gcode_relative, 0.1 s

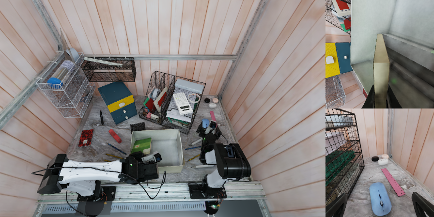R 357 -371 122, 93 -35 -10, -35 -93 -5, 97. L 159 63 158, 77 2 -63, -62 -20 -76, 16. Camera -120 -55 886, 63 -1 -77, -2 -100 0

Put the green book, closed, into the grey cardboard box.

T2 G91 G1 X1.3 Y0.3 Z0.4 A-0.1 B1.6 C-0.3 S28.3
